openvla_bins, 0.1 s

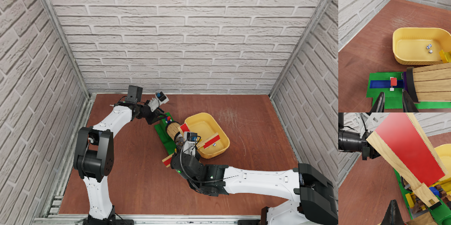R 37 141 783, -28 -42 86, 93 9 35, 0. L -30 9 940, 73 11 67, 42 70 -58, 23. Camera 901, 0 -63 -77

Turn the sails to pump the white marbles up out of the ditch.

127 136 131 128 128 128 0 128 128 128 128 128 128 62
